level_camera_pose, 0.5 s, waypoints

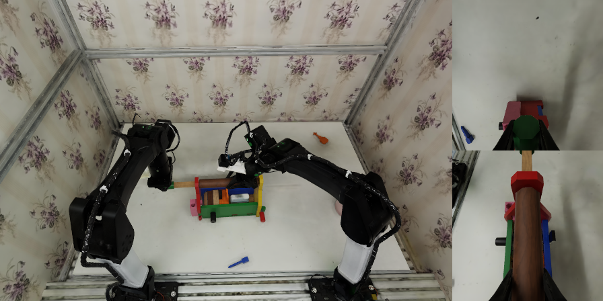R 12 706 450, -71 70 -5, -7 0 100, 29. L -204 696 433, -6 100 3, -8 -3 100, 24. Camera 875, 0 77 64, 100 0 0
R503676362429570495493500600029 L449674358494600503492497600024

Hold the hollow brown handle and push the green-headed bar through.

R503676362429570495493500600016 L453674358499600500493500600010
